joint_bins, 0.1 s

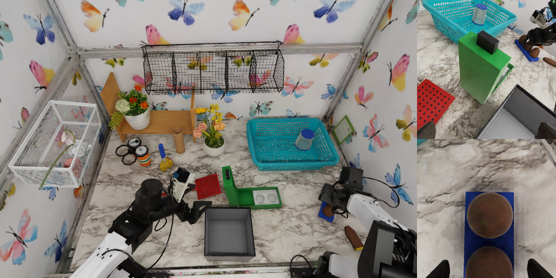R joints -18 74 34 -20 6 9, 267 -421 47, 43 -26 -87, -53 -85 0, 67. L joints -30 47 30 -7 30 -6, 214 91 203, 46 -81 -36, -78 -56 28, 91. Camera -132 63 886, 65 -1 -76, -2 -100 -1

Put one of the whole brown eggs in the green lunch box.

128 129 128 129 129 129 183 128 128 128 128 128 128 254
